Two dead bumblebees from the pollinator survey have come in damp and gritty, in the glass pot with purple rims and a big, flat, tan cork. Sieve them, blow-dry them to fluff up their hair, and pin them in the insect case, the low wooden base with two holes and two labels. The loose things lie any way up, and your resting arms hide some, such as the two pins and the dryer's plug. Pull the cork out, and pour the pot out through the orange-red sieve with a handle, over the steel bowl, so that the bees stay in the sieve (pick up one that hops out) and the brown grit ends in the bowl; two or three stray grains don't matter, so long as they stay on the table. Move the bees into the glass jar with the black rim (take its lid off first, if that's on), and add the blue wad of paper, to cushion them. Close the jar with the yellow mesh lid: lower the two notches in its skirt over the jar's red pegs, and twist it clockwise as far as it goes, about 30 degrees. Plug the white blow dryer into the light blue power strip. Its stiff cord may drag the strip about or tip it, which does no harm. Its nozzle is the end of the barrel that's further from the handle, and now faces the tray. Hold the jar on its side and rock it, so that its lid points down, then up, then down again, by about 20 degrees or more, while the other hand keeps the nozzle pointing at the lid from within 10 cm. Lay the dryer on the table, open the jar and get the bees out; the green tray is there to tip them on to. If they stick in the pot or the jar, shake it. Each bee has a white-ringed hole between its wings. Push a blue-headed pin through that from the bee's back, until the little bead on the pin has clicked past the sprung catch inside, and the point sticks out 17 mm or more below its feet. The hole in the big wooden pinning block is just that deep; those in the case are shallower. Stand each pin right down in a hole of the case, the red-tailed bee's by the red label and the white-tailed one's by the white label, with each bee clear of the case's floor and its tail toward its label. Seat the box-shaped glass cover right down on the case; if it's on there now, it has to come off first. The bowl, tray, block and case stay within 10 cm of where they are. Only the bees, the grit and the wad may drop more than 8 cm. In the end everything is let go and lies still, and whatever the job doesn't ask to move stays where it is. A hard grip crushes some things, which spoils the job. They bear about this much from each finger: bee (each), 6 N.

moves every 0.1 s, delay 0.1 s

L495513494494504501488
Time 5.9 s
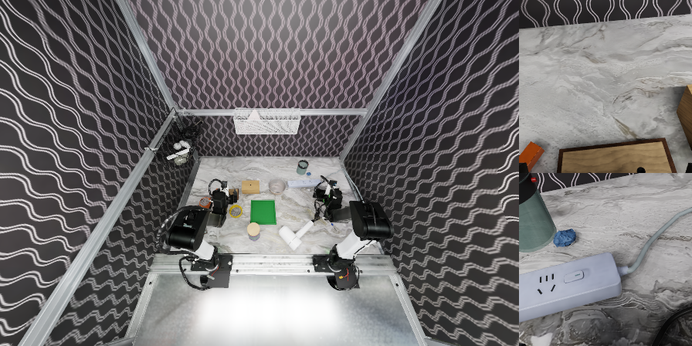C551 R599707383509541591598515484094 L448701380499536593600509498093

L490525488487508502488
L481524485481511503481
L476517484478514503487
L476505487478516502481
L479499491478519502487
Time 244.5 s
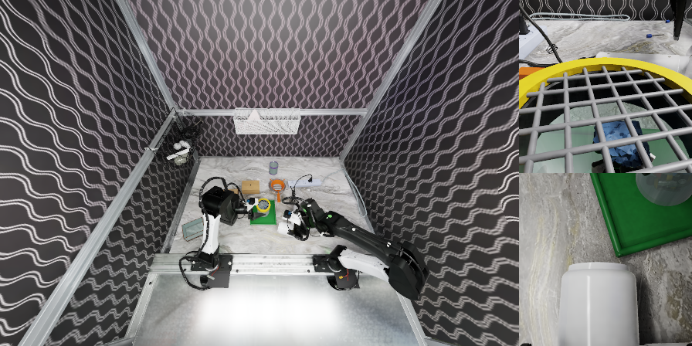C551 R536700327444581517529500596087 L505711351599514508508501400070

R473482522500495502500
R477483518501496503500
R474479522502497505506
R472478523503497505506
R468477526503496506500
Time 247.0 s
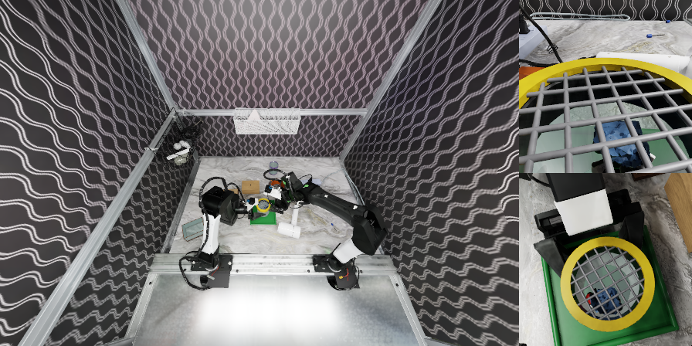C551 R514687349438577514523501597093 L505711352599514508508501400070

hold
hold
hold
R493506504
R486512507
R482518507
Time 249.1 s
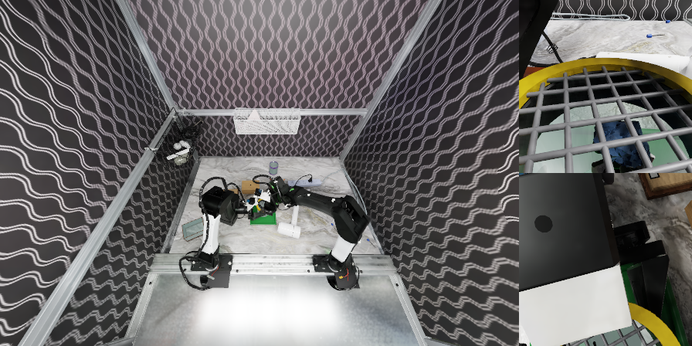C551 R501698352435575512520501598093 L505711352599514508508501400070

R506509501500503498500
R506508501500503498500
R505507500499503498500
R503503501
hold
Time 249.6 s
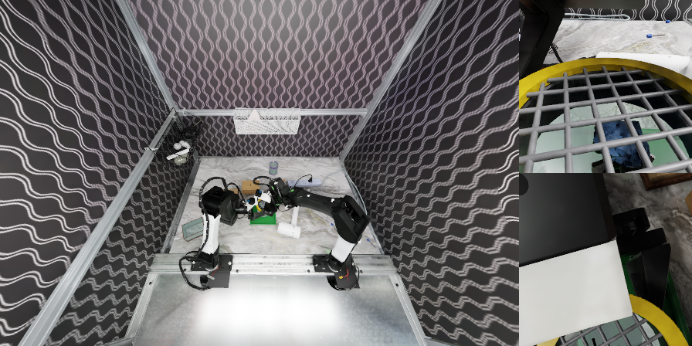C551 R502700352437576513522501597093 L505711352599514508508501400070

R501500501500500500491
R501500500500500500491
R500500500500500500482
R500500500500500500482
R500500500500500500482
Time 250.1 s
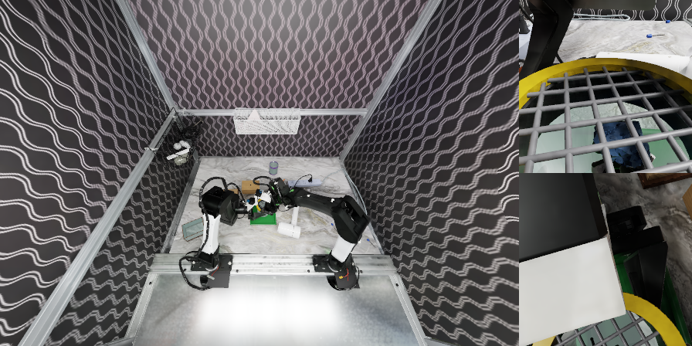C551 R502700352437577514523501597080 L505711352599514508508501400070

R500500500500500500491
R500500500500500500491
R500500500500500500491
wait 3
R502501497500494500490 L500501500
R503502494500489499490 L500503500
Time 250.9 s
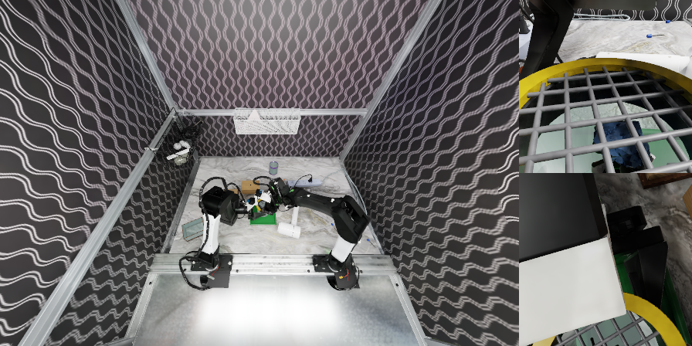C551 R502700352437577514523501597080 L505711352599514508508501400070

R502502493500483499490 L500503500
R502502491499479499490 L500503500
R502503491498478499490 L500503500
R503503490498477499490 L500503500
R503503490498476499490 L500503500
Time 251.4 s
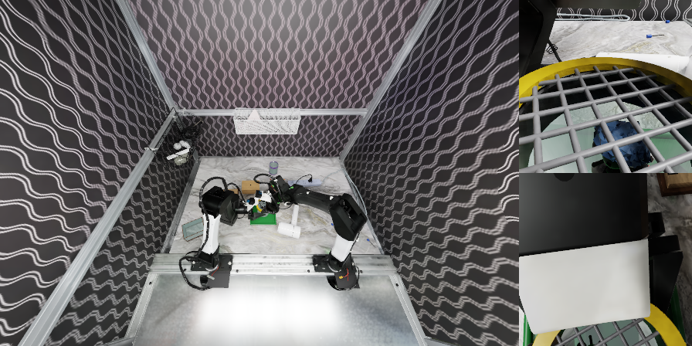C551 R502700351436576505506499600080 L505711351599514508508501400070

R504504490498476499490 L500503500
R502503494498476499490 L500503500
R500502498498476499490 L500503500
R500502498498482499490 L500503500
R501502498499488500490 L500503500
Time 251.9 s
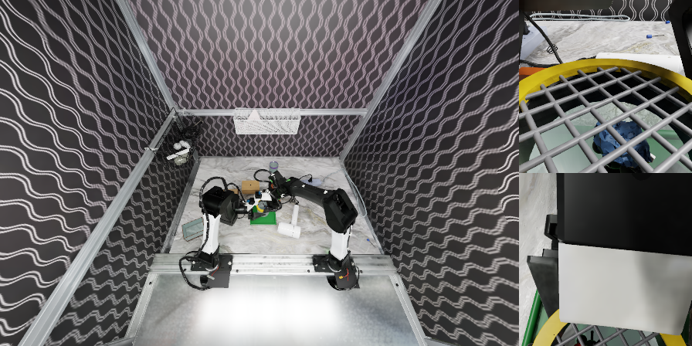C551 R502700351438577487482501598080 L505711352599514508508501400070

R501501499501492501490 L500503500
R500501499500495501490 L500504500
R501499498499496501490 L500505500
R502496498499497500490 L500506500
R502494498 L500506500
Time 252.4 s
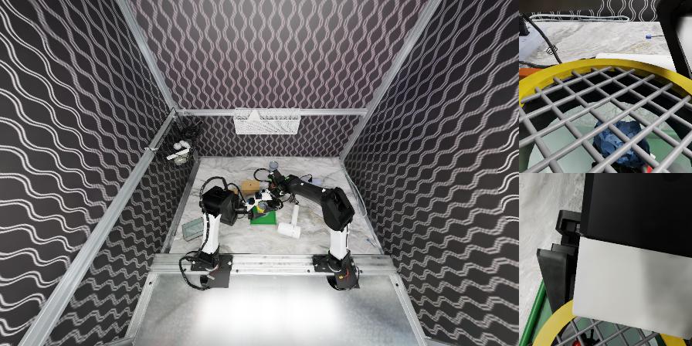C551 R502700351439577484474500597080 L505711351599513508507502400070

R502491498 L500506500
R502488499 L500506501
R502485499 L500506501
R503484500 L500506501498499502490
R503483501 L500506501498499502490
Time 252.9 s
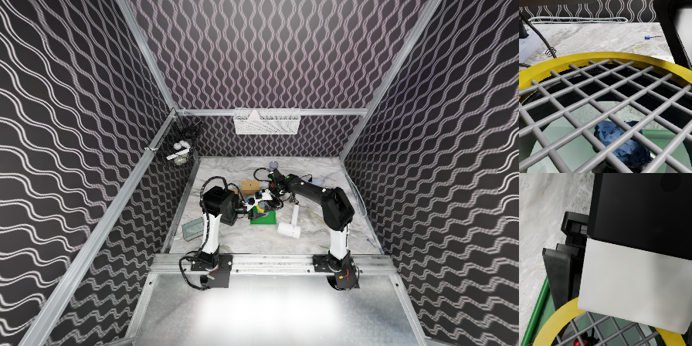C551 R502699351439578483473500596080 L505711351599512507507502400070

R504482502 L500506501
R504483502 L500506501498498502490
R504487501 L500504500
R504489501 L500503500
R503490501 L500502500
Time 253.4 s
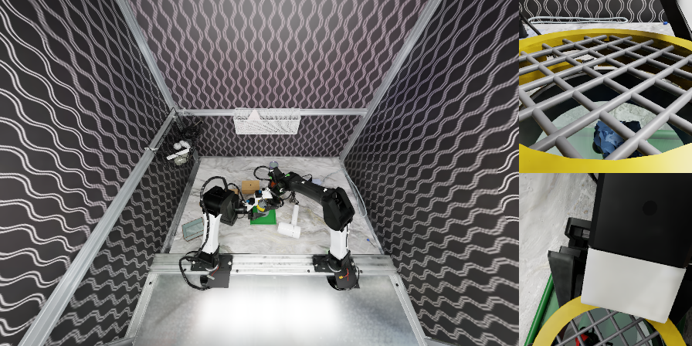C551 R503696351440578482473500596080 L505711351599512507507502400070

R502490500 L500500501
R502490500
R501491500
R500492499
R500493499
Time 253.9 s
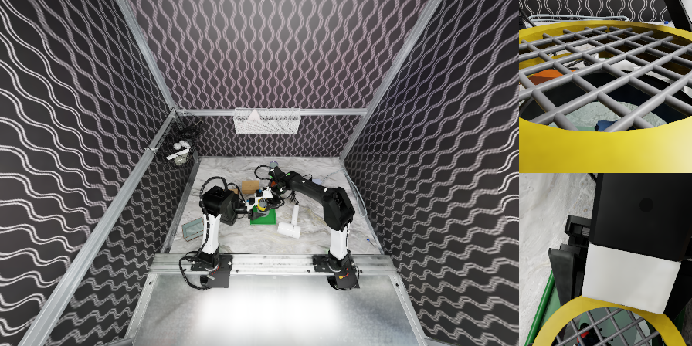C551 R503696351440578482473501596080 L505711351599513507507501400070

R499494499
R499494499
R499494500
R499496500
hold
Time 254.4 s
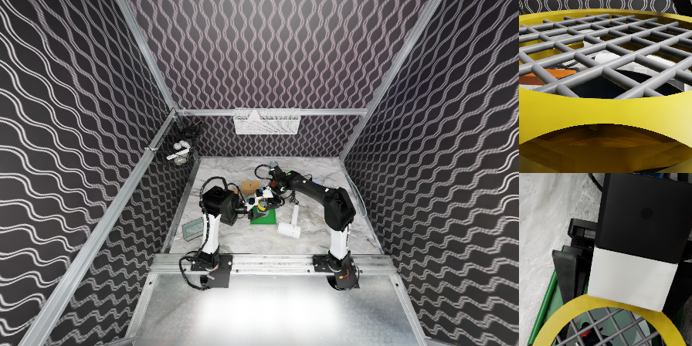C551 R503694351439577483473500596080 L505711351599513507507501400070

hold
hold
hold
R501482490500498500490
R502463480500496500490
R495450471500494501490
